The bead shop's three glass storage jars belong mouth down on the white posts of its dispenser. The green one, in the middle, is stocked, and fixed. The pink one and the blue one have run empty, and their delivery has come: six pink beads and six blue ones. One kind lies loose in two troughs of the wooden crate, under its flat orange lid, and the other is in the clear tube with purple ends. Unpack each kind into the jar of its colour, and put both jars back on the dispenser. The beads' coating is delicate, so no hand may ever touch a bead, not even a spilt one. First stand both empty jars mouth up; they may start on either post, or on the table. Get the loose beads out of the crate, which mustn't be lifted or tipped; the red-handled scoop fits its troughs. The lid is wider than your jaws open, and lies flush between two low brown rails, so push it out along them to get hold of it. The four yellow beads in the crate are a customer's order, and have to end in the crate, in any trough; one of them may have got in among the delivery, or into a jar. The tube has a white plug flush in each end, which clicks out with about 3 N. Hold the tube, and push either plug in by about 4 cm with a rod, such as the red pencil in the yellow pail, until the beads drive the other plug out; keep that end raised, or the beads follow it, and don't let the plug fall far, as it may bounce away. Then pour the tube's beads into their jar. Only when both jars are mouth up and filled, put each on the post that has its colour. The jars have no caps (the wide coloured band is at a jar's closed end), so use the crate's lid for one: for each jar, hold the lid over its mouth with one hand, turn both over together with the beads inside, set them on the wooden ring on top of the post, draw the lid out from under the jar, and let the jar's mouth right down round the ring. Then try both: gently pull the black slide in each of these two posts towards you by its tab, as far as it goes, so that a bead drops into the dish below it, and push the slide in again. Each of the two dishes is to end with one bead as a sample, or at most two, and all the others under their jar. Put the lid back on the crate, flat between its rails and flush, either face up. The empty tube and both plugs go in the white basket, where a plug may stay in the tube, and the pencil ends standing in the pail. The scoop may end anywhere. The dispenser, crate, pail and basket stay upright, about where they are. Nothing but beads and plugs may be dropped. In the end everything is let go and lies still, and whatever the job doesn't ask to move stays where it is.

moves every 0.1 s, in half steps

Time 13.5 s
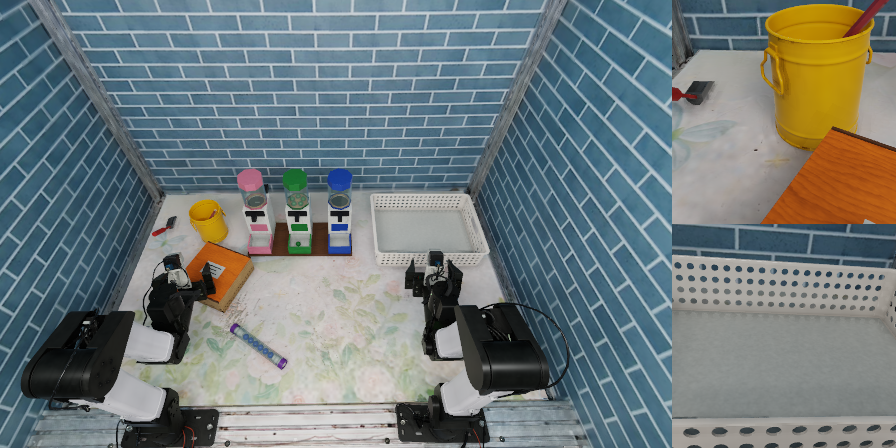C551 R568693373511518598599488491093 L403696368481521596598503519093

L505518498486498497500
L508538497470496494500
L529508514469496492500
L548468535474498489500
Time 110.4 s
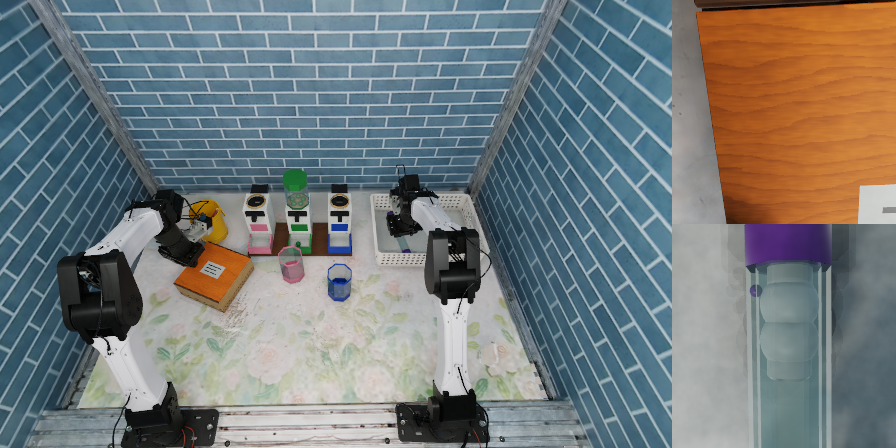C551 R553716416495594534598498521025 L402703373504599510591500460000

L495510485492496503500
R500500496497500501522 L497504481492498503500
R500502489496500500522 L496498477490500503500
R500490478491500501516 L477490482492500503500
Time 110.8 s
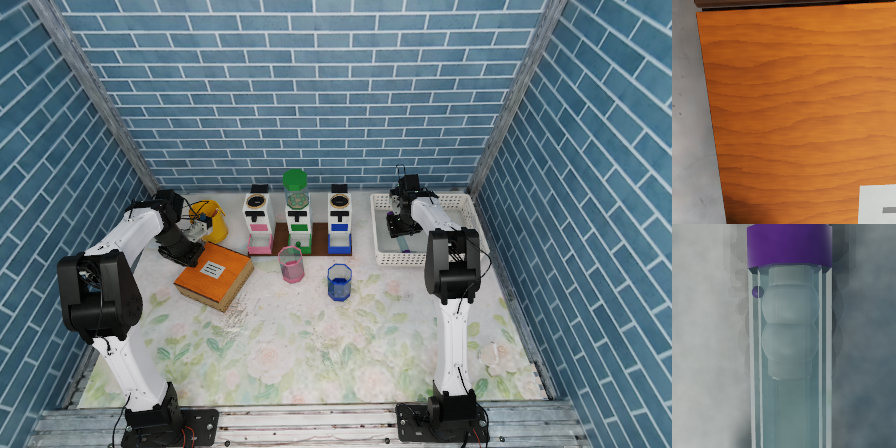C551 R553716416494594534598498521045 L402703373504599510591500460000

R502476468487500501500 L459482490494500504500
R502446473491498501500 L445484493496498505500
R502414486498498499500 L442486498498498506500
R499390497504496500500 L451488497
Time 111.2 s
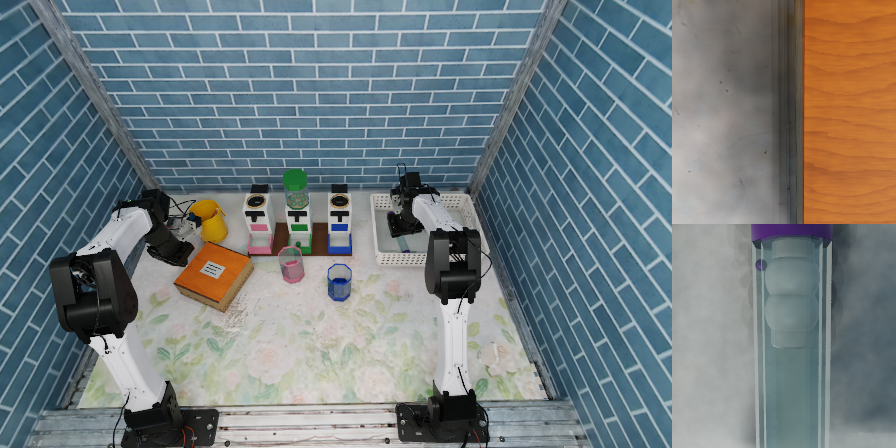C551 R553712414494595530598499521045 L394702373504599510593500462000

R490378503513492499500 L469494496
R482374501520488499500 L483498495496502505500
R477382497520486499500 L492500493
R456392486524476499500 L497502492
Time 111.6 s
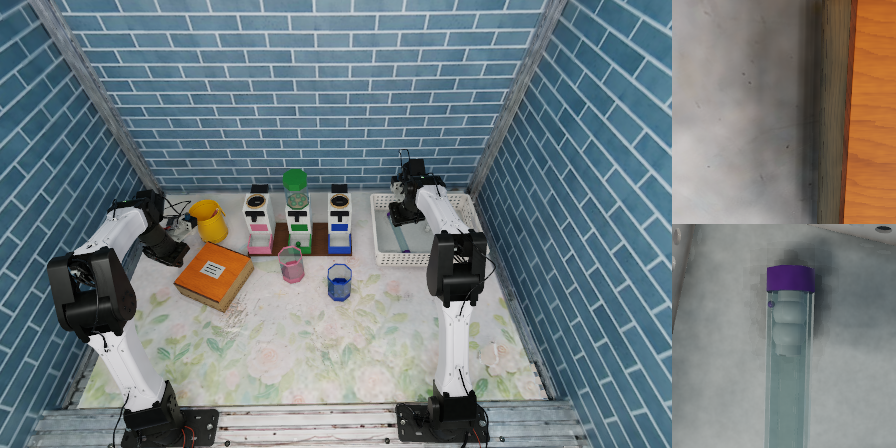C551 R553701416494593536597497524045 L392703373504599509592500462000

R437402474528466496500 L497504490
R415416459530456495500 L498502488494500504500
R402424460532452496500 L498500488494500504500
R427438479527464498500 L497496490
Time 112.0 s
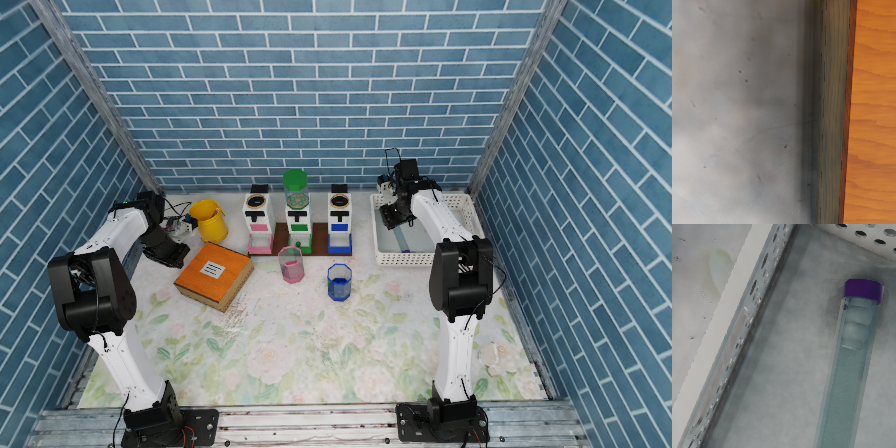C551 R542692409487589544590492543045 L392704373504600509592500462000

R431440483529466497500 L497496492
R430442480531464498500 L497496492
R444448479525472497500 L499496493
R428438480529466499500 L498496495
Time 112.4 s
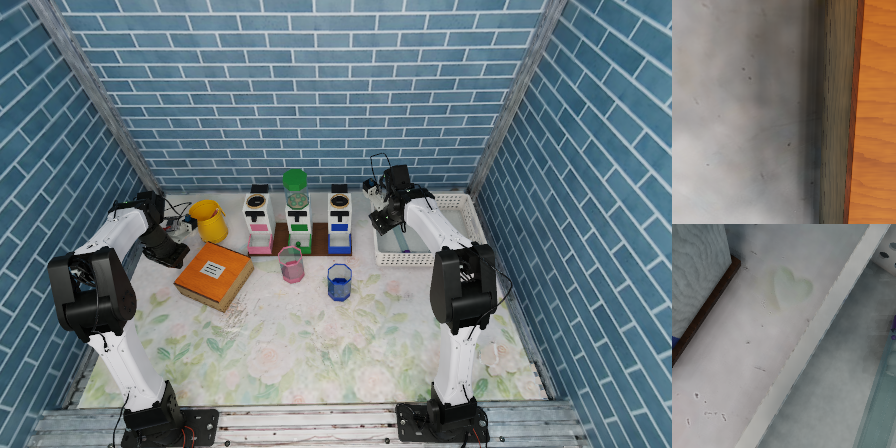C551 R534690406482585549582486555045 L391704373503600508592501462000

R422434479535464499500 L500496496
R413438465536458497495 L500496496
R406436462540454497495 L501496498
R401434466542454498500 L500496500
